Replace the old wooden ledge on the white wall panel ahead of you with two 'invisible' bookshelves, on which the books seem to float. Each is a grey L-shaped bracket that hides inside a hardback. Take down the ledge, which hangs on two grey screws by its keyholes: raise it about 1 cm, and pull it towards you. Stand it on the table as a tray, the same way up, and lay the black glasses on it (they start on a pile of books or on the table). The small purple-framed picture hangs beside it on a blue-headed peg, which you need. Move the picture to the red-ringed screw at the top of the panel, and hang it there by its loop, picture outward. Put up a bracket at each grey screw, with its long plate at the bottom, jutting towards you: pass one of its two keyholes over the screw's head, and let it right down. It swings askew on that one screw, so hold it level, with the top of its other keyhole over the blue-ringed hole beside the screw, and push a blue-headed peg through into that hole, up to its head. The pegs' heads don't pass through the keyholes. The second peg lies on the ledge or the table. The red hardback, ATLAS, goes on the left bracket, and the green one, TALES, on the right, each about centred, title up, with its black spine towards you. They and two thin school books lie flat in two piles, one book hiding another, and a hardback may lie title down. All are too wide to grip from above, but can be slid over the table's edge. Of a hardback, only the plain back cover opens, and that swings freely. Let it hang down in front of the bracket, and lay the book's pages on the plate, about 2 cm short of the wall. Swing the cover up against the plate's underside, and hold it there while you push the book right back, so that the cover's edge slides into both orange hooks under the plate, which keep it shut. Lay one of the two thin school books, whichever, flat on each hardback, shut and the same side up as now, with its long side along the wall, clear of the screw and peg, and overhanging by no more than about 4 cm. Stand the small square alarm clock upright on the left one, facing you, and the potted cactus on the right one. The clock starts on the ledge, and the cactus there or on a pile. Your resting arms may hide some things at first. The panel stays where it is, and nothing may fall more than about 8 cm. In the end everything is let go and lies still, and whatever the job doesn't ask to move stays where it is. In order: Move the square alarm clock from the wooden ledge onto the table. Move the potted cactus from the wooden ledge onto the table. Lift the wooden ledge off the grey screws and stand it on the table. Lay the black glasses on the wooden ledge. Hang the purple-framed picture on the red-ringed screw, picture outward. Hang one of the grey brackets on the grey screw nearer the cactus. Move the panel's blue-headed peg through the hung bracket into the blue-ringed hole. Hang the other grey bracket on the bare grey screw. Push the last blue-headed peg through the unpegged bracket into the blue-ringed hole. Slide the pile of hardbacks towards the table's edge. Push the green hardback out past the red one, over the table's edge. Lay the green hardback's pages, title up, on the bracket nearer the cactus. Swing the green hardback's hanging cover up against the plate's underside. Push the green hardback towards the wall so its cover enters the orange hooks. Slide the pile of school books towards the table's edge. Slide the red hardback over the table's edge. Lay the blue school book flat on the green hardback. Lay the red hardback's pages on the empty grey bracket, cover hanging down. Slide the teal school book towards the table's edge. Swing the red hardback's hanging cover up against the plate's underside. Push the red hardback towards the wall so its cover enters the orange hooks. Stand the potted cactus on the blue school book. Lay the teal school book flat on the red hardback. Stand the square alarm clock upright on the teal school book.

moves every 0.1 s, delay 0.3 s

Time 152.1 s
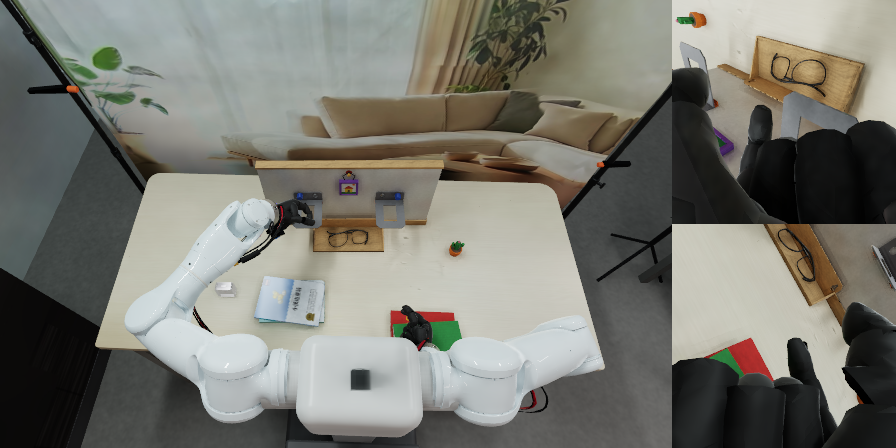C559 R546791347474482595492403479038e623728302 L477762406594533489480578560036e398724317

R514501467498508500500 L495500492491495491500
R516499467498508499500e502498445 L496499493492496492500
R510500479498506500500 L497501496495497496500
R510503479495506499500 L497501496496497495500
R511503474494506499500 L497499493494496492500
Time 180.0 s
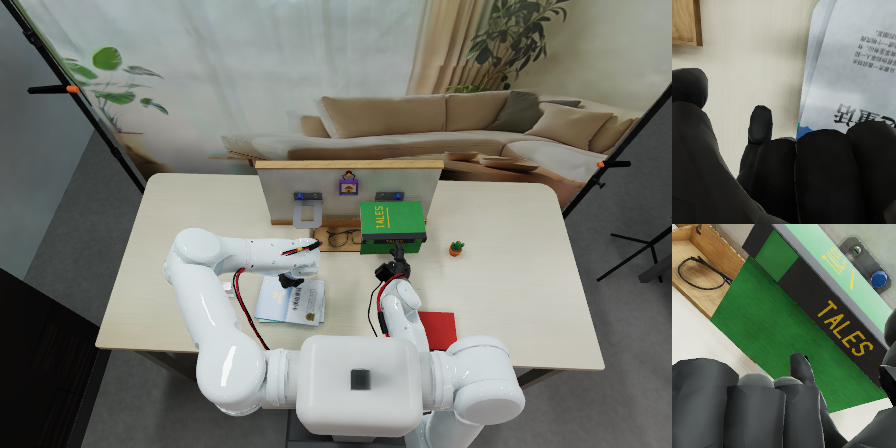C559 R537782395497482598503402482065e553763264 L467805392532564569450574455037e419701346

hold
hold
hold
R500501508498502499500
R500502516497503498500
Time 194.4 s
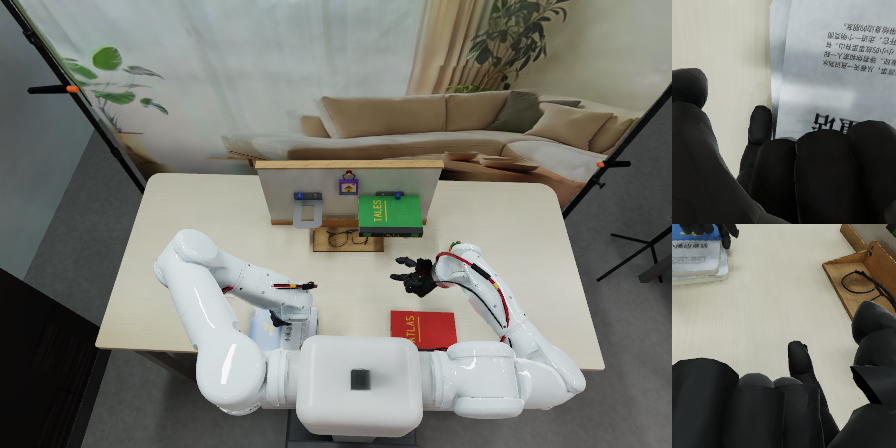C559 R542790380426526562513415551045e616741296 L463812362537565567447574458037e416700344

R501498495493500484500e503481529 L499500484
R504497488500500483500e511477516 L499500483
R511499482505499481500 L500500483
R509502475509499484500 L500500490
R511505475512501485500 L501500497
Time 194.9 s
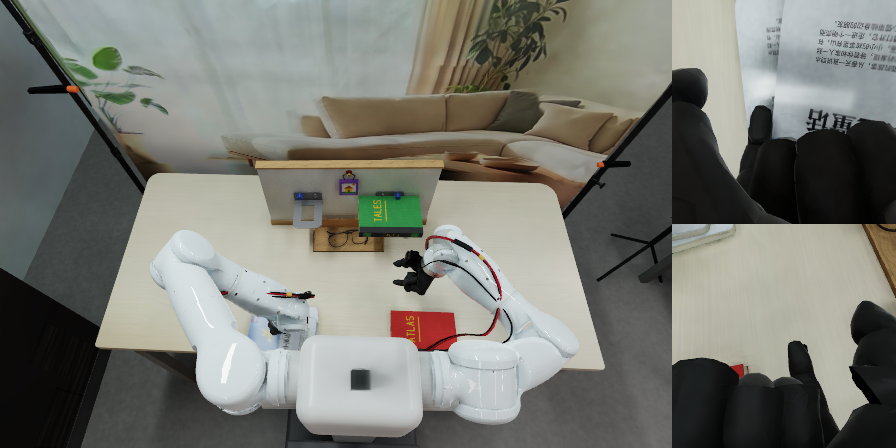C559 R544793378439555557491423563044e616735309 L462811355538564567447574459037e415700344

R510509471512502488500e515485486 Le506496504
R510511471513503489500e514486486 Le507496505
R511512474513503490500
R507513476511503493500
R505511481507503496500
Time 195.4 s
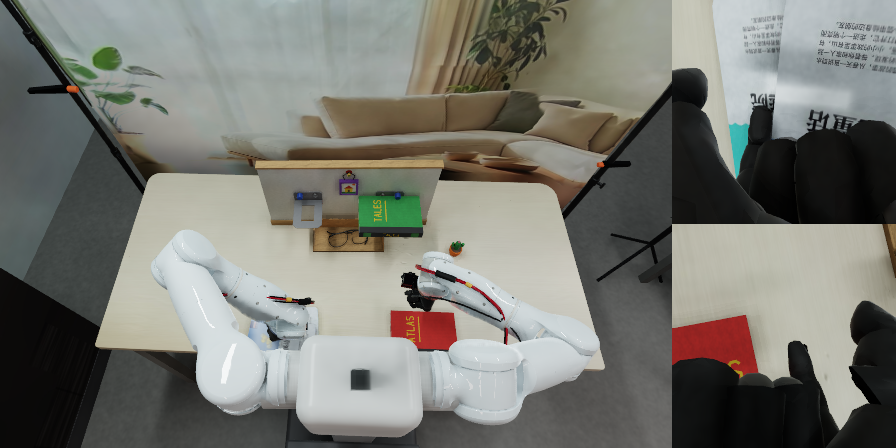C559 R551796367458554573471416546044e622729305 L462811352538565566447574459037e415700344

R502511491503501499500
R501510502
R502509505e498499508
R500507505501500499500e498499509
R501505506 Le505496503
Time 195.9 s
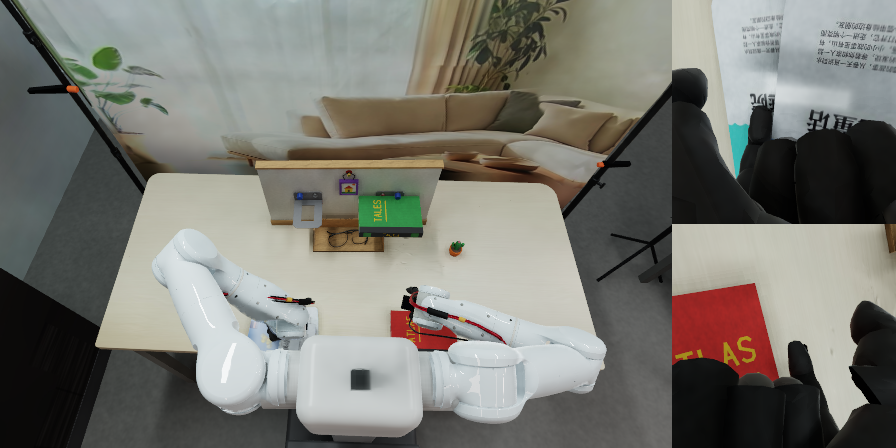C559 R554801362464548580467413536044e624728301 L462811352538565566447574459037e416699345

R500505505 Le506496504
R500505505
R500505505501501500500
R499503504
Re500498504
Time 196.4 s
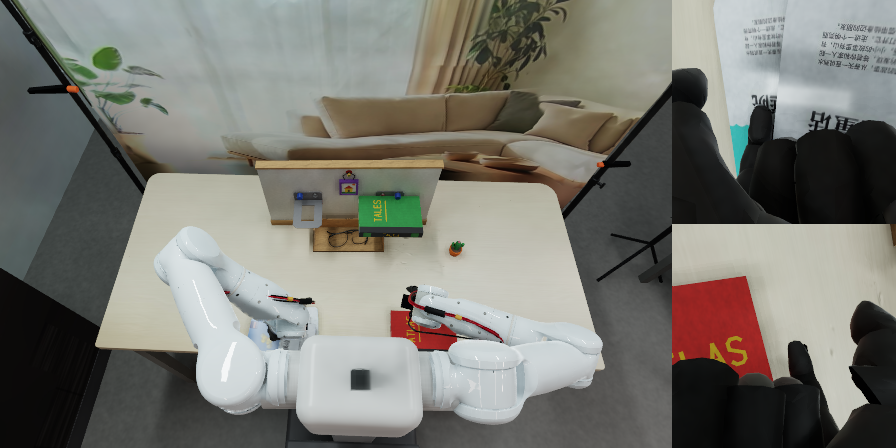C559 R554804364465547581466413536044e624728303 L462811352538564566447574459037e417698345

Re501497504
hold
hold
hold
R501508500 L500491502506500500500
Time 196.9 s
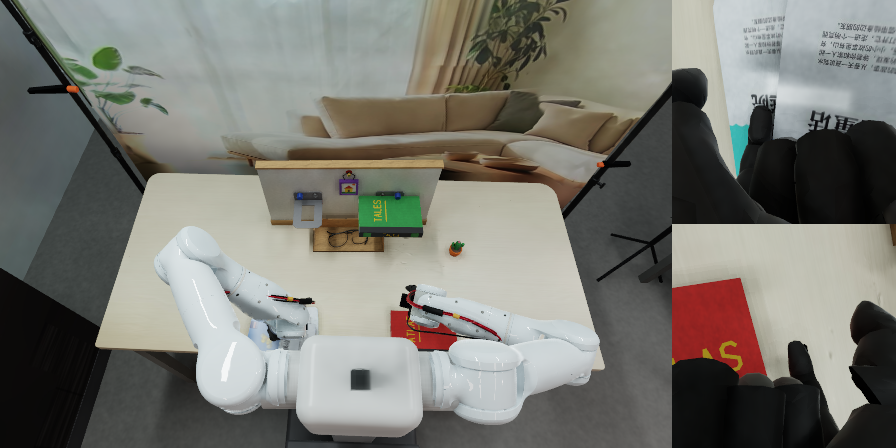C559 R553805365465547581466413536044e623729304 L462811352538564566447574459037e417698345

R501516500 L499483503511500499500
R500519498 L506481495512501494500
R499518497 L511482491512502491500
R499513495 L515484487510502488500
R499508492 L518486488509501485500
R498504489 L514492485507498484500
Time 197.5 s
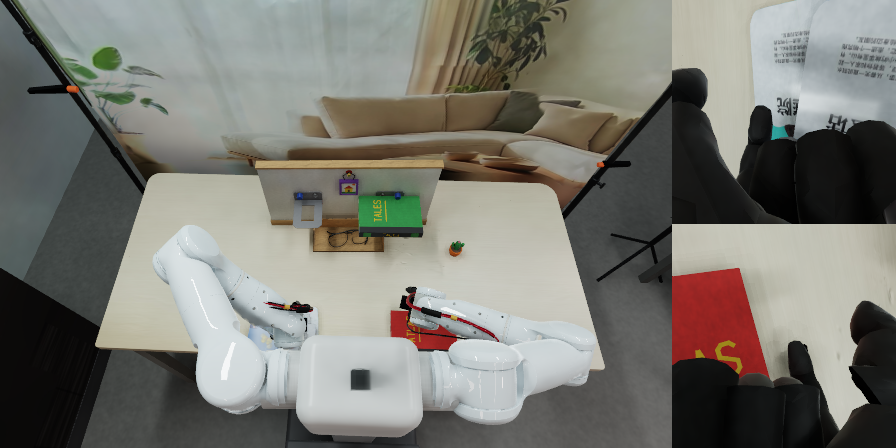C559 R554811365465546582466413535044e622730304 L465803353543547577453585475038e416698345

R498502486 L510497483506496484500e475526479
R498501484 L505502476504494484500e468533470
R499501482e503495499 L502506470501492483500
R499501483e503495500 L503506464498494485500
R499500486 L501505462496496488500e475523465
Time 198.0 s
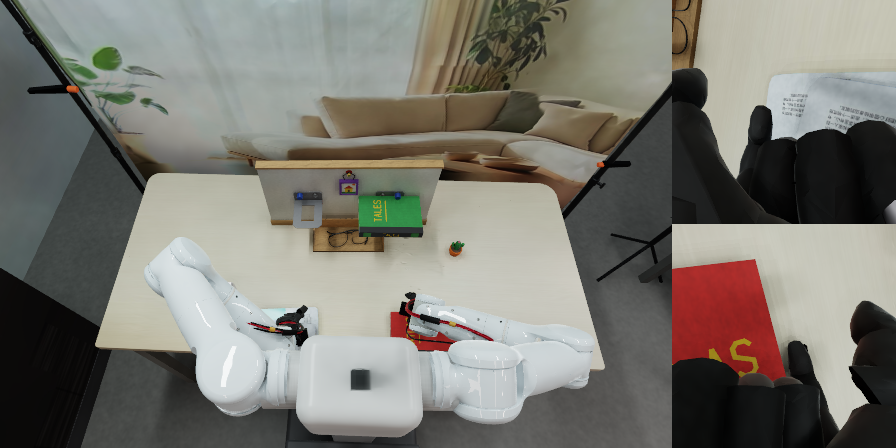C559 R554813361466546582466413535044e622731302 L472799347550520585481597488038e409705338

R498500489 L501503463496496489500e474520461
R498501488 L501501464497496491500
R499501487 L501500463497498492500
R499501486 L500500462496499492500
R499501491 L500500476497499495500e486505470
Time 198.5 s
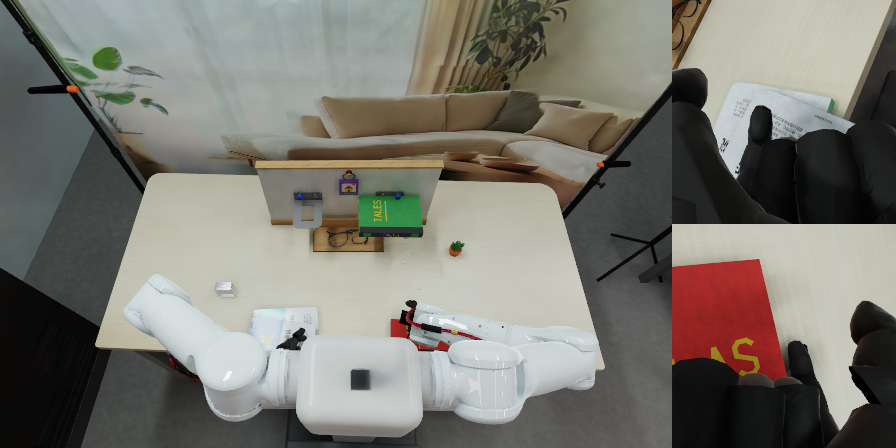C559 R554813355465546582466413535044e623729301 L473800330546511588505599485038e397716322

R499501495 L495502477498499497500e487503471
R500500497 L491502472
R500500497 L486505464498499499500
R499500498 L492504477e491499475
Re500497506 L484509486499500503500e490494475
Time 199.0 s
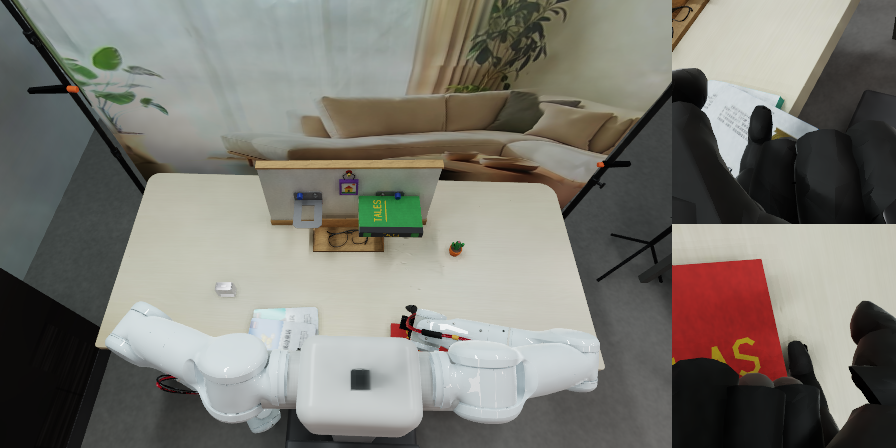C559 R554813352465546582466413535044e624729301 L471800315546509588514597483038e391719308

Re500497506 L475512490501500505500
L468517486500500507500
L481509491500501504500
L480510496500501505500e493490481
L477513499500501506500e493488479
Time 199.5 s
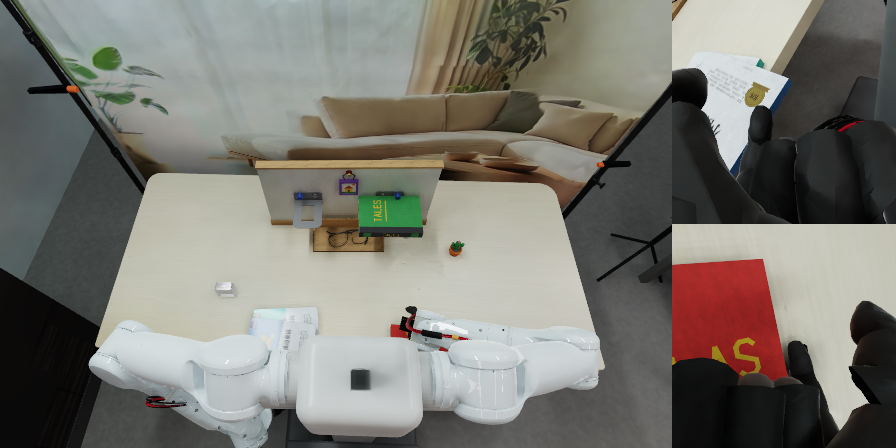C559 R553813351465547581466413536044e624728301 L461804306545512588510598482038e387717298

L474514500500501506500
L480511500500501505500
L486508500500501504500
L492509501
L495510502
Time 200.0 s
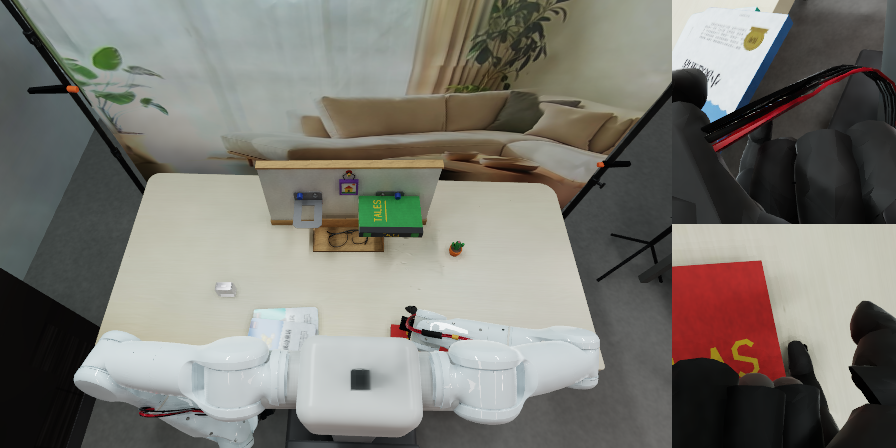C559 R553813351465547581466413536044e624728302 L451810305546516587501598481038e385713292

Re500496506 L497509502e501505495
Re500496506 L497508501e500504492
L497508501500500502500
L497508501
L498508500
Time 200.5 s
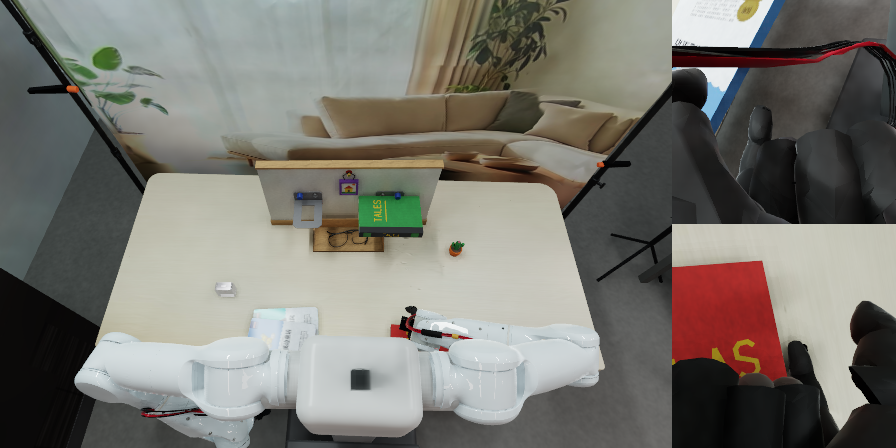C559 R553813351465547581466413536044e624728303 L449814305546517587500598481038e385714292

L497506500
L498503500e499500495
Le499499494
hold
hold
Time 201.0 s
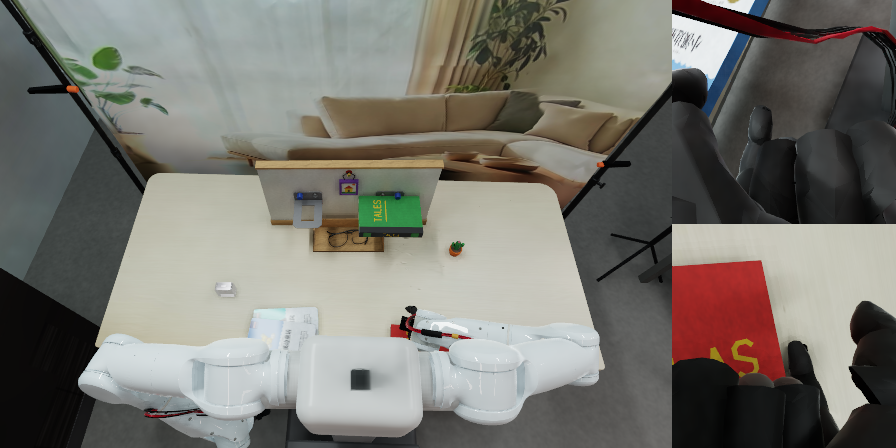C559 R553813351465547581466413535044e624727303 L448817305546518587498598481038e386716291

hold
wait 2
L501500505505500500500
L503500511510500499500
L502501513509500499500
L501502514506500500500
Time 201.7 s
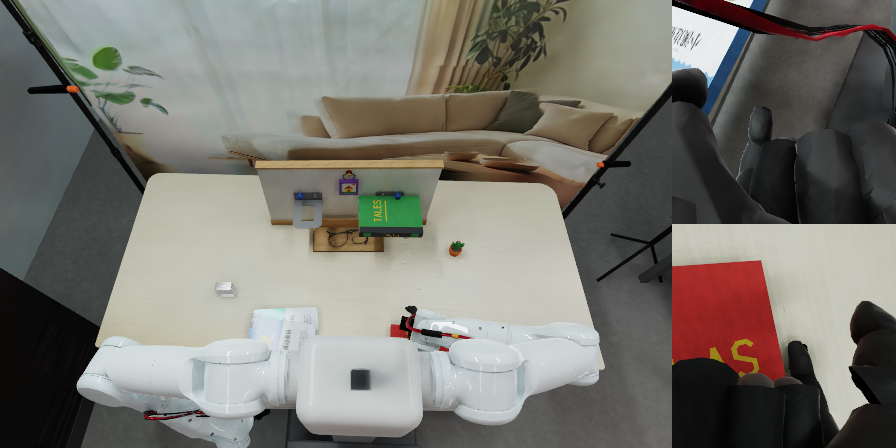C559 R553813351465547581466413536044e624727303 L448817306546515588498599484038e386717290

L501501509503500500500e500502492
L501500509503500499500e499500490
L499500509503499500500
L500500510503499500500
L501500506
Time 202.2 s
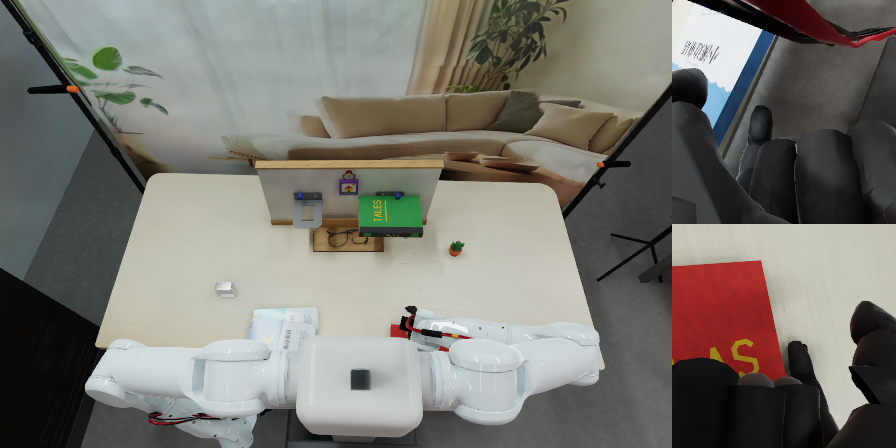C559 R553813351465547581466413536044e624727303 L449817312547505588500600495038e387720290

L500500506
L500500507502500500500e499500493
L501499509e500500491
L500500508502499500500
L500500506
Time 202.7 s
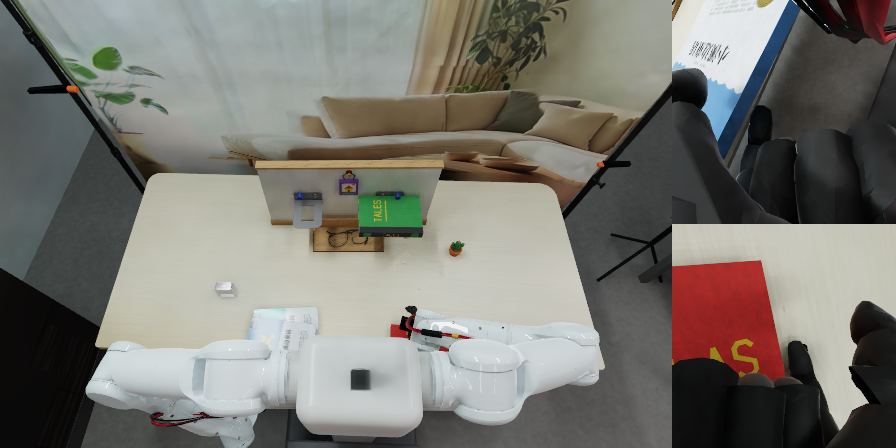C559 R553813351465547581466413536044e624727303 L450817315547502588500600498038e387721289

L500500502501500500480
L500500500500500500480
L500500500500500500493
hold
hold
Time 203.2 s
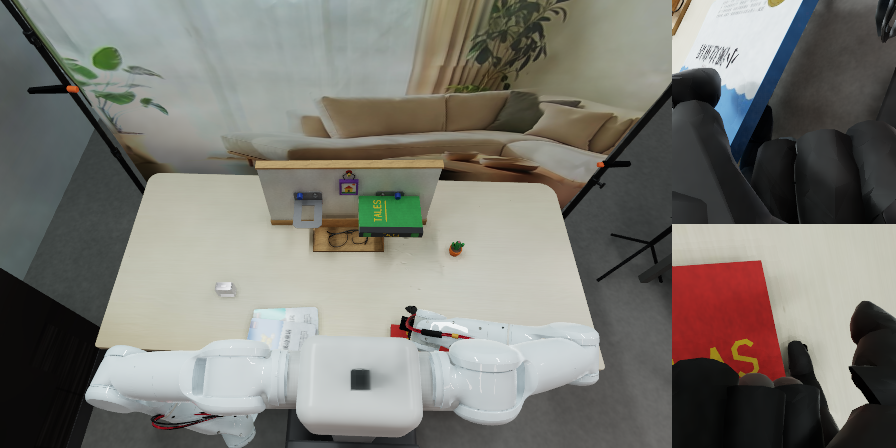C559 R553813351465547581466413536044e624727303 L450817317547500589500600500020e387721287

hold
L500500500500500500481
L500500500500500500481
L500500500500500500495
L500500500500500500495
L500500500500500500495
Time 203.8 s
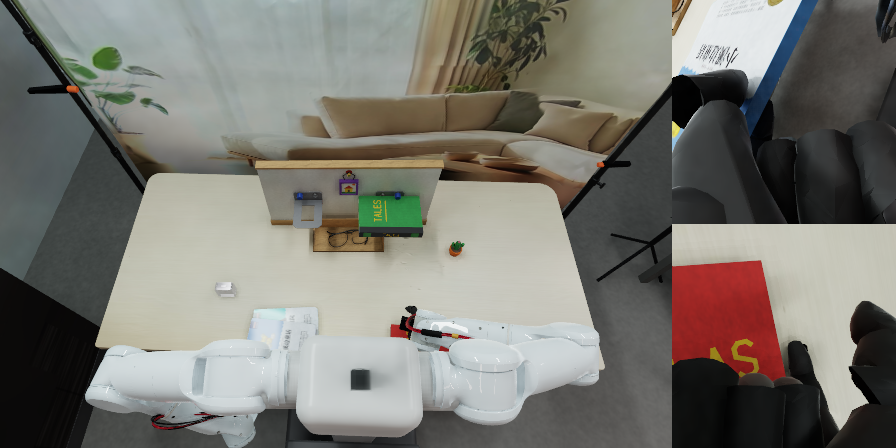C559 R553813351465547581466413536044e624727303 L450817317547500589500600500009e387721287

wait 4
R499486499 L500494500502500500495
R497471499500499502500 L500488500504500499495
R496475502 L501489500503499499495
R490486490503500507500 L503489500502500499495
R483491477503500512500 L503487502502500499495
R484495471501499511500 L502488503502500499495e497494491
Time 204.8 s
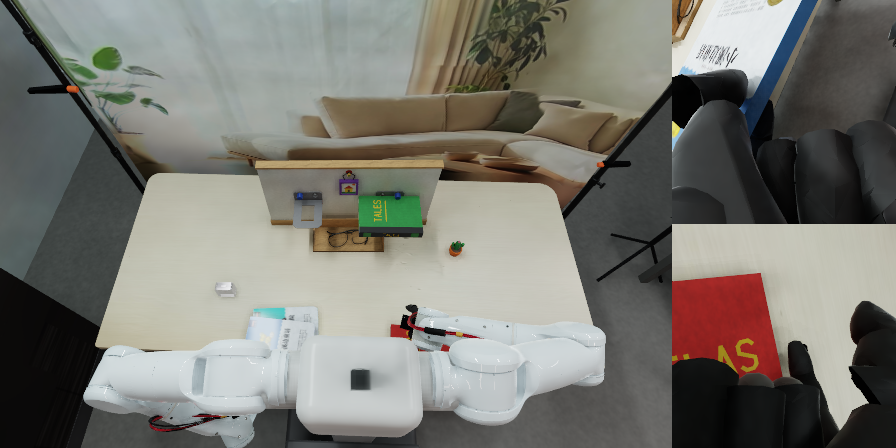C559 R553806351464546581467412536044e626724301 L449814317546497589499600504009e387720286

R491497476504501509500 L509487514500500500495e497491493
R495498478507503509500 L514485526497500502495
R497500476506503508500 L518481533497500501495
R501501476507503507500 L518480534497501501495
R504501478508503506500 L518481534497501501495
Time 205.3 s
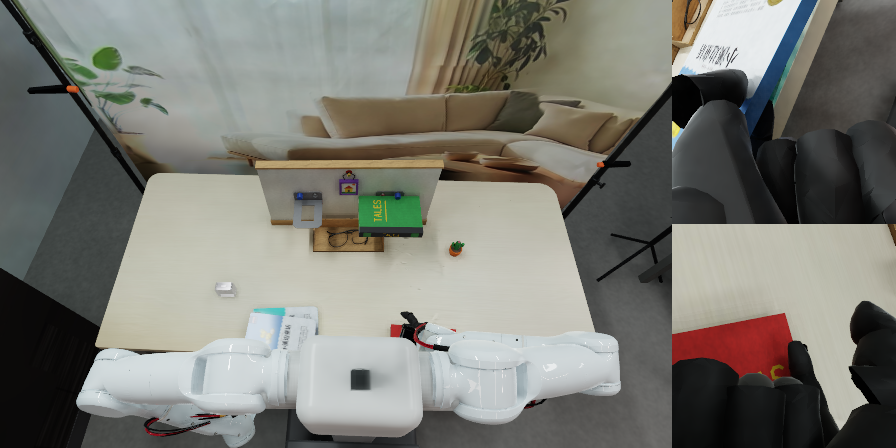C559 R546802342458529586486404526044e629721296 L452809322547500588497600502009e385716285

R505503478508504506500 L518481534497501501495
R505502473508503506506 L519480533497501502495
R506502467507502505506 L520479533498502502495
R507502465507502504500 L521479532498502501495
R504502463502500503500 L520479531498502501495
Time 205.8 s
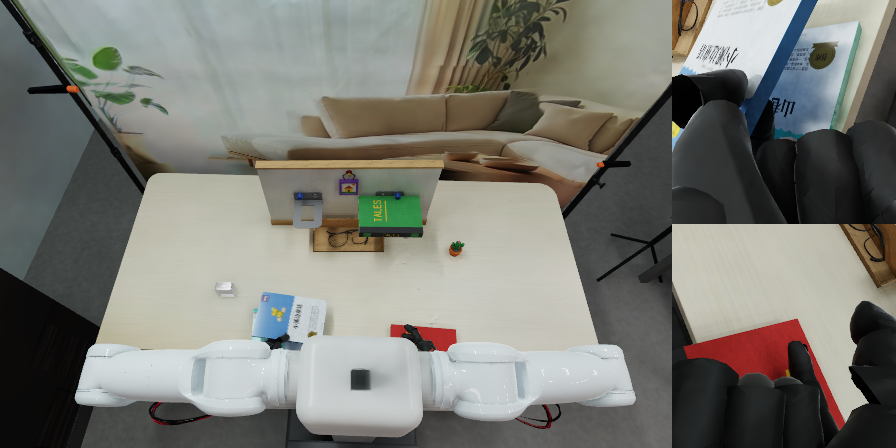C559 R547800332461507592501400508044e631719289 L459802337548511587492599492009e385714289

R500502459497498502500 L522479530498503501495
R500500461497498501500e502495485 L522478530498503502495
R500501474497499501500e501497487 L514484520
R506507478494500499500 L516483519500503500495
R510511474491501498500 L520482519497504502495
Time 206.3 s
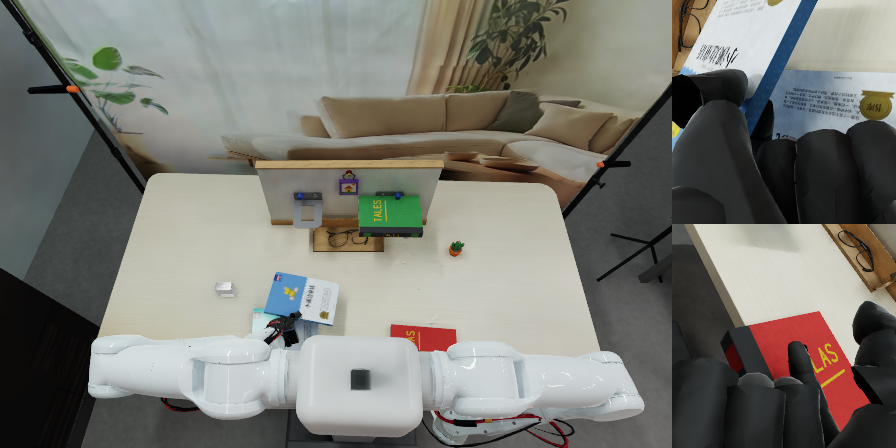C559 R548799314460501592507400504046e631719284 L469795351551520584487598485009e387717295

R511514468489502497500 L525474526499505501495
R517519478492504497500 L525474523499505500495
R523524488494507496500 L525473520499504500495e511512518
R525525493495507496500 L525473519499505500495e512512519
R514515496497504498500e500500492 L516481513500503499495
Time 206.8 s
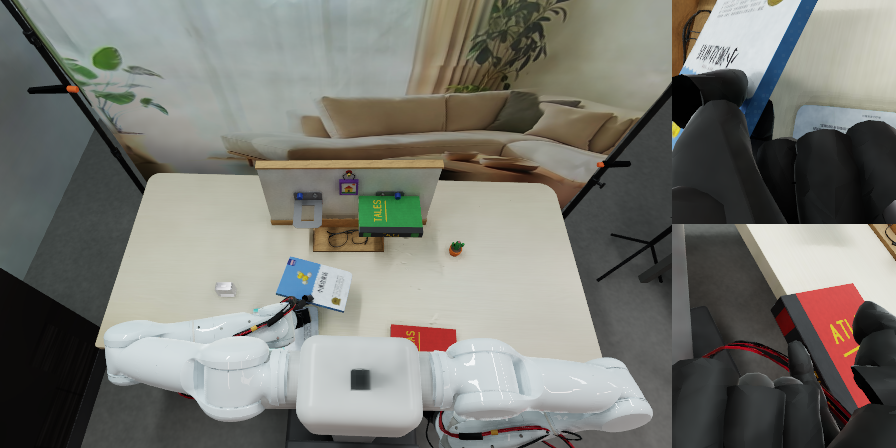C559 R553805302464515592504402517046e631717280 L478786360556526579484597480009e390721303

R506513500e498503491 L514480513501501498495
R504518500499501499500 L518477513499502497495
R504522501 L523470517500502496495
R502513501 L520470519500500495495
R501504502 L520470519500499494495e510493524
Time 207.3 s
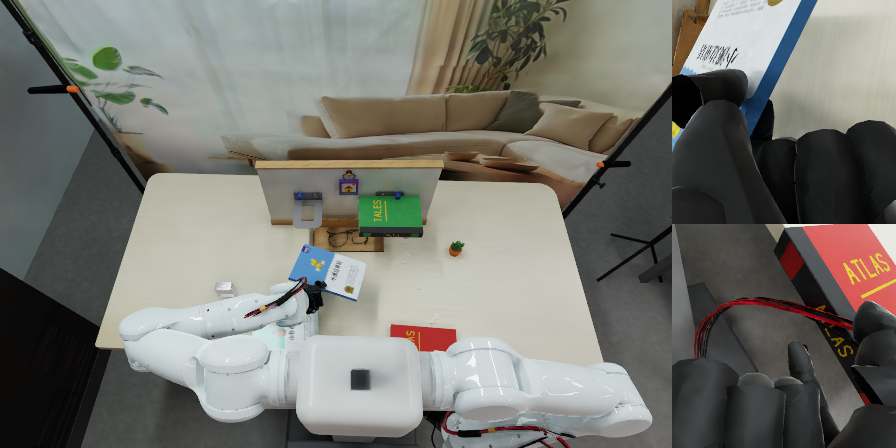C559 R560815300472521594502403522046e631719278 L488776365561527575485596477009e395725311

L518471520500498494495e509489525
Re499500493 L518473522501497494495
Re499499492 L518475523501495493495
L518475524500494493495
L520479524502494493495e516490525
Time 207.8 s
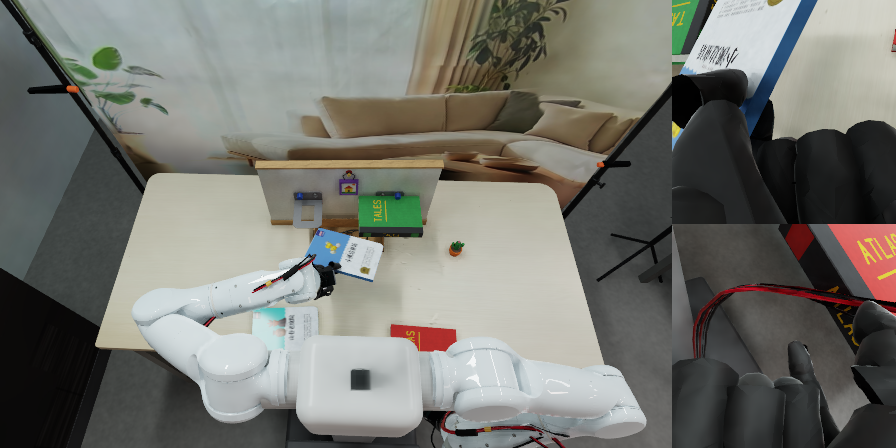C559 R561818301472521594501403522046e630721278 L499763374562523575495597474009e401724322

L523482526503494494495e517487526
L523486524503495496495
L526494521506495497495
L529503518508495499495
Re500499492 L530509513507497501495e529495522
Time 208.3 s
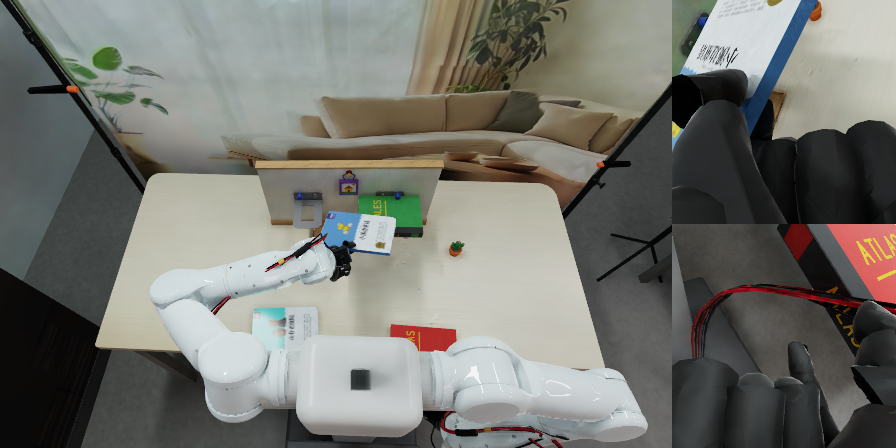C559 R561818301472521594501403523046e630720276 L510753385556515582509597477009e411722333

Re499499492 L529515508508499503495e528492521
L528519505511500506495
L528523501510501507495
L524523502509500506495
L518521503507499505495e527498510
